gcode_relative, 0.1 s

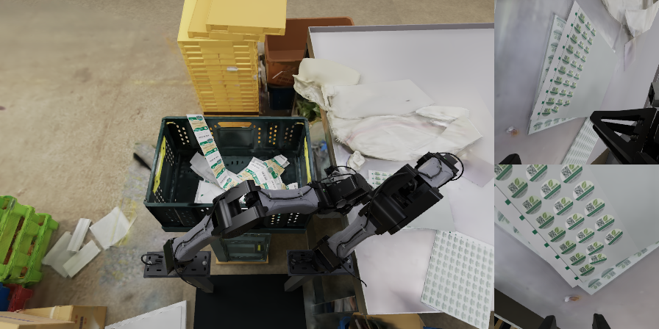R 182 -493 111, 0 2 -100, -70 -72 -1, 28. L 192 -369 149, 30 -73 -61, 27 -55 79, 80. Camera -158 1 1008, 48 0 -88, -1 -100 -1

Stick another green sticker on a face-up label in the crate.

T1 G91 G1 X-2.5 Y-5.0 Z-4.7 A-0.2 B0.0 C-0.8 S28.3
T2 G91 G1 X2.4 Y-7.5 Z-5.5 A-0.7 B-0.2 C0.1 S79.9
